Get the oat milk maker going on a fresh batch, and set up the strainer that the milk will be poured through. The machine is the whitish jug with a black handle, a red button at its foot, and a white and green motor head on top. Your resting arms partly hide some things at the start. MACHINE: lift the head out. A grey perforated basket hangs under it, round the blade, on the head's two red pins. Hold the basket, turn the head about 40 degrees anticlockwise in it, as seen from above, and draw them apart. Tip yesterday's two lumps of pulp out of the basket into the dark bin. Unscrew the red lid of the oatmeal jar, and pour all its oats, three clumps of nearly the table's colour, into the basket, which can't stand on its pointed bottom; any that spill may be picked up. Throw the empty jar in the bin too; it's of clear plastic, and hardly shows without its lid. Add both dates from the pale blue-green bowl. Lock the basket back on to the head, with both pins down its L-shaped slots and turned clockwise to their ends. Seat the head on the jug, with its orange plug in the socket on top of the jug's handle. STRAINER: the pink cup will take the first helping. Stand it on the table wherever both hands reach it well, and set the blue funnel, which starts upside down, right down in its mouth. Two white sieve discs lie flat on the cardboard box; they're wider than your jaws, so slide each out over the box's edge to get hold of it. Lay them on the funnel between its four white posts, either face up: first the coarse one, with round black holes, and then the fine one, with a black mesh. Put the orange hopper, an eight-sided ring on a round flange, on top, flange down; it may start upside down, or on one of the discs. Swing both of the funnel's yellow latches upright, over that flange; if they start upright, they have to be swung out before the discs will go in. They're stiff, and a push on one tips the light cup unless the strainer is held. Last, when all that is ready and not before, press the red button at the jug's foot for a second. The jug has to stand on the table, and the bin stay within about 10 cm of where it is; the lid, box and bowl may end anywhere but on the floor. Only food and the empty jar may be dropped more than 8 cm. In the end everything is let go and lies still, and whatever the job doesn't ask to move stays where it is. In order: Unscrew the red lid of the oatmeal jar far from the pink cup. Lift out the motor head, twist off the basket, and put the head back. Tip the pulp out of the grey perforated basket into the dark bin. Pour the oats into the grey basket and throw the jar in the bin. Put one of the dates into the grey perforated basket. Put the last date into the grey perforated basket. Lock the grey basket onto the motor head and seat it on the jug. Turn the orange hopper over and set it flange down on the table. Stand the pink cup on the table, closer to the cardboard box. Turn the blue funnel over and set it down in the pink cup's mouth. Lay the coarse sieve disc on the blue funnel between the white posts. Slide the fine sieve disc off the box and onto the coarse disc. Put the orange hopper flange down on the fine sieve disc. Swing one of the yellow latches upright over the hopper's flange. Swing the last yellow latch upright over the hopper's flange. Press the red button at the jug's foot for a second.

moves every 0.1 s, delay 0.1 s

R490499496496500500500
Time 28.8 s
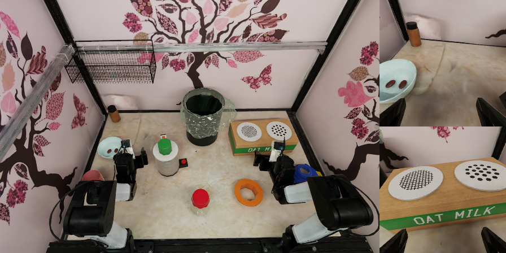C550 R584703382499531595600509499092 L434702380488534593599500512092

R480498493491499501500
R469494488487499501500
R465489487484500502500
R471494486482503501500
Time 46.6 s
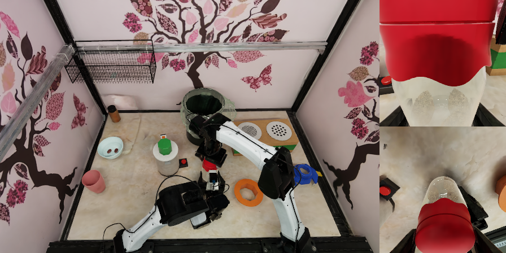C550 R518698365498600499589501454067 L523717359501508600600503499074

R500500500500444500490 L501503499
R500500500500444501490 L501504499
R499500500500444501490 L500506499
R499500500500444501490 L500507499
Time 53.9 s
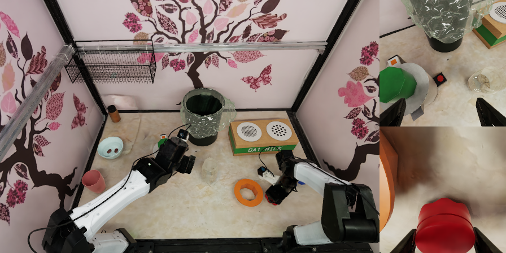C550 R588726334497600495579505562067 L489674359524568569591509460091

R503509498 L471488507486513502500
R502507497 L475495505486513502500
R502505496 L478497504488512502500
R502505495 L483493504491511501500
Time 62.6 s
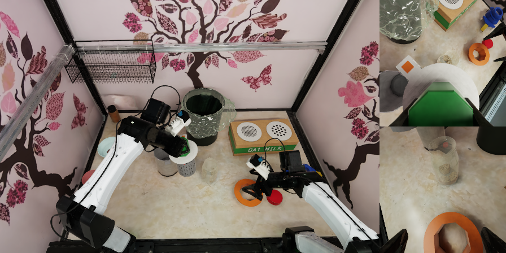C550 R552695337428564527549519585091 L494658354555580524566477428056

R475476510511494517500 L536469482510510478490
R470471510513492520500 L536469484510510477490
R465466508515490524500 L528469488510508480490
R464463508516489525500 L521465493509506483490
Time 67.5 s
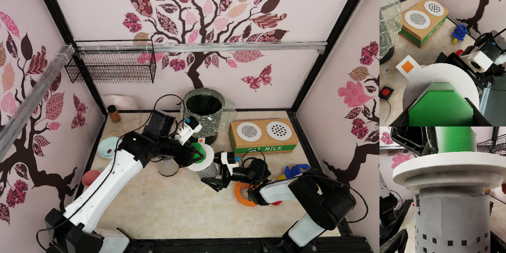C550 R511673338401489511511504599091 L505653346574563521550469419056

R498499507501503500500
R498499507501503500500
R499499506
R499500504
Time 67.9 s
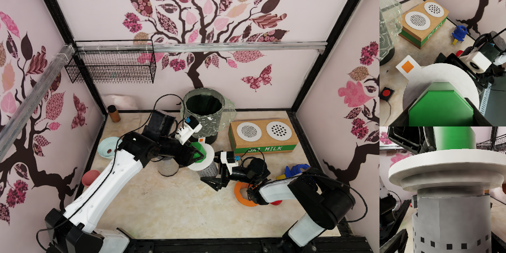C550 R510673339401489512512503599091 L506652346575563522550469419056

R500501503
hold
hold
hold
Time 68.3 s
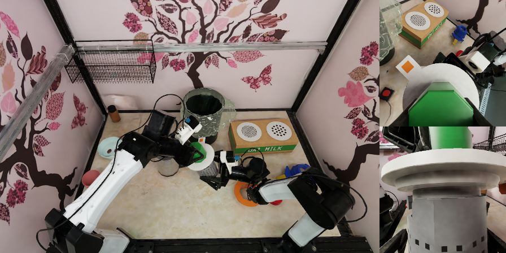C550 R510673340402489514514503599091 L506652346575563522550469419056

hold
R500500500500500500460
R500500500500500500460
R500499499500499500460
R500499498500499500460
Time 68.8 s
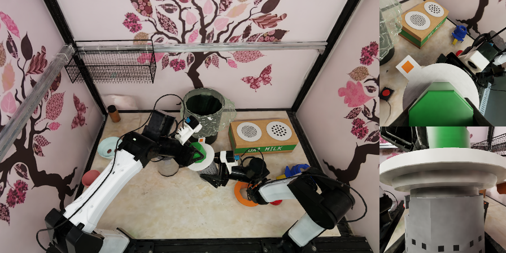C550 R510673340402490515514503599076 L506652346575563521550469419056

R500499498500499500460
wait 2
R501500498500499497490
R502499498499499493490
R504499498499499491490 L500501500498496500490
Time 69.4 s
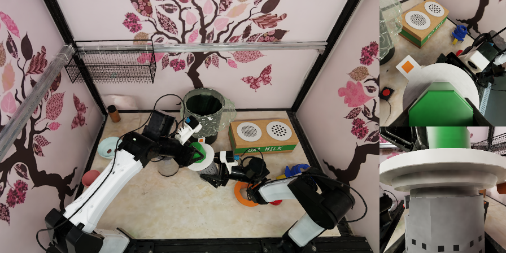C550 R510673340401491514514503599076 L505652346574563522550469419056

R505499497498499489490 L501500500496492500490
R504500498499499492490 L500502502493484501490
R503501499500499495490 L500504503491479502490
R501502500 L499504504489475502490
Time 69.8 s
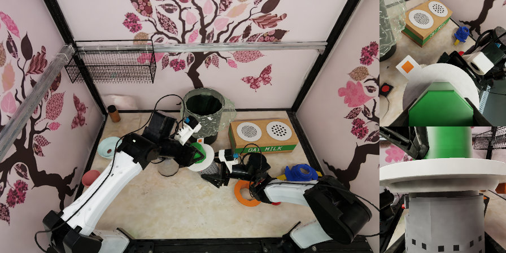C550 R511672340401499514514504599076 L506652345572565525556467424056

L499503505488473502490
L498501505488472501490
R501497500 L498498505487471501490
R501496500 L498497505488471501490
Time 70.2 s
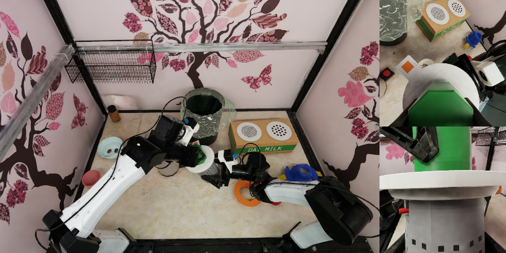C550 R511674339401501512512504599076 L506654345563570534573462444056

R501496501 L499497507488471501490
R501498502 L499499507489474501490
R501499502 L499500507490477501490
R501499502 L499500507494484501490
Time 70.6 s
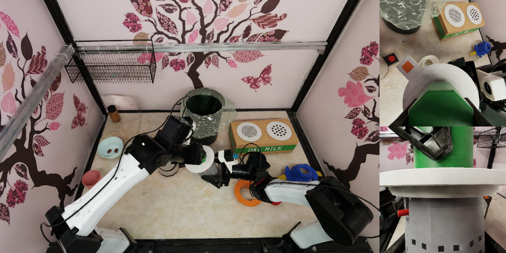C550 R511673339401501511511502599076 L506653345553575540585458467056

L500500506497490501490
L501501506498494501490
L502502505499496501490
R500498500 L502502504499497502490
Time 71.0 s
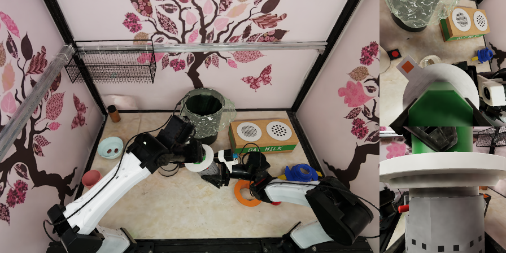C550 R511673339401501512512503599076 L505652346549576543587457477056

R500498500 L503503504
R500498499 L502503504
R500498499 L502503503
R500498497 L501502501
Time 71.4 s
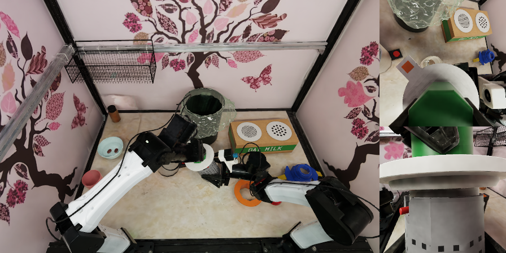C550 R511673340401501514514503599076 L506652347547577543588458479056

R499498497
R499498497
R500499498
hold
hold
R500499498
R500499498
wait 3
L498497501
L497493501
L494487501500501500490
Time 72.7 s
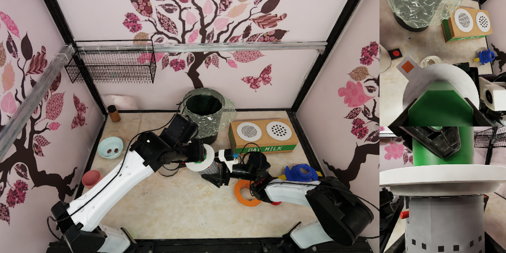C550 R511673340401501514514502599076 L506652347547577543588458479056

L491483501
R500503499 L488478502501502500490
R500505500 L486475503
R500505500 L482476506501502501490
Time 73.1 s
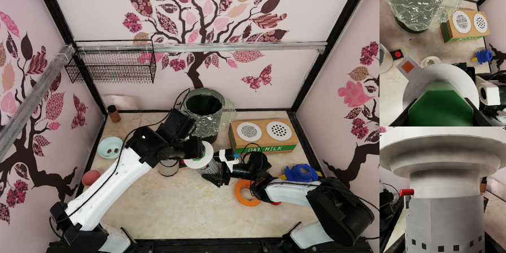C550 R511672340401500513513501599076 L505646347548576543588457478056

R500505501 L478482506500503504490
R500505502 L470498511499506509490
R500504502 L467510515499509513490
R503502505496502498490 L466523519499511515490
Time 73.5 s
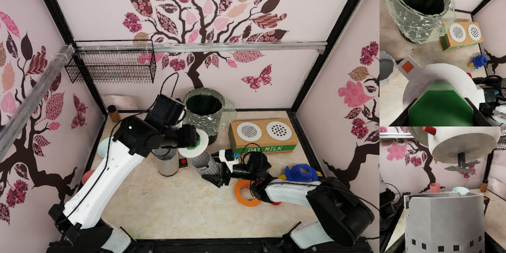C550 R511672339401500512512502599076 L499637352549574546587459475056

R507501508493503498490 L469530520500513516490
R509498510492503498490 L473531518501514515490
R512491515490504499490 L475535518501515515490
R513487519489504499490 L477538520501515514490
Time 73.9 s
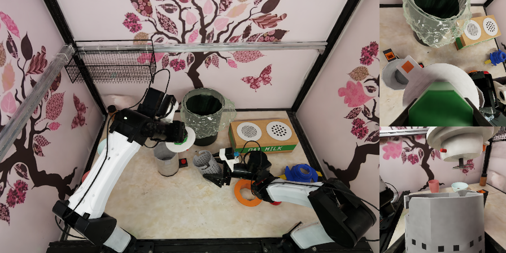C550 R513674341401504515515508598076 L489643359541579544590471467056

R514483522487504499490 L477540524502515514490
R509483518490503500490 L484531518502513510490
R508481520489503500490 L484530518502513510490
R507480524486503500490 L484531518503513510490
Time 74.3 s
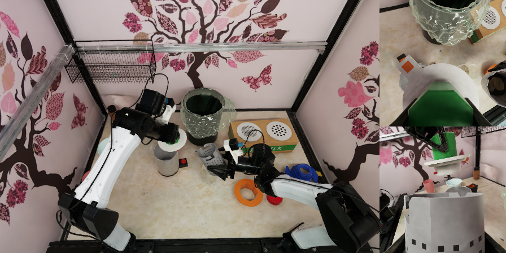C550 R517671348402508520521520596076 L483652366536584542589484457056

R508477530486504500490 L481534520502512510490
R506473535485505500490 L481538518501511510490
R502476536482505500490 L484537515501510509490
R500481534481504499490 L487533511501509507490
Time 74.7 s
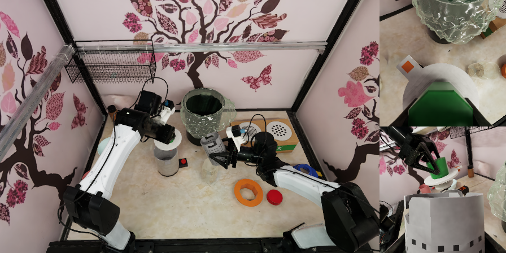C550 R519663358404510524526531591076 L478661373532585541585493448056

R499484536480505499490 L490530507501507505490
R498484536479505498490 L492529505500505503490
R497483536480505499490 L493528502499503502490
R495481538480507499490 L494526500499502502490
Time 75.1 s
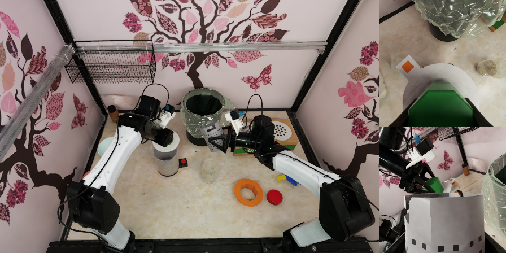C550 R518656369405515527531546584076 L476669375530586541582499443056

R495482539480508498490 L495525499
R495484537481508498490 L495523498
R495485538480508498490 L495520497
R495487539479509498490 L495516496
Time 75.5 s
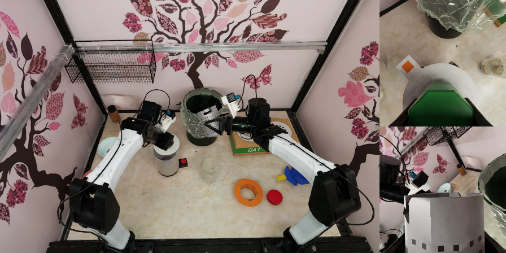C550 R516648381406520529535558573076 L475675376530587540581499442056

R495489536480509498490 L495513496
R495491538479510499490 L495510495
R495492537479510499490 L495506494
R495494533481509499490 L495504494
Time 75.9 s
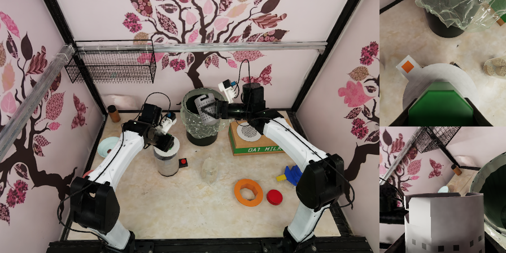C550 R513642394409526532541569559076 L476678377530586541581499442056

R496498529482508499490 L495504493
R497501524483507499490 L494505493
R497501522485507500490 L494505492
R497501519487506500490 L495503493
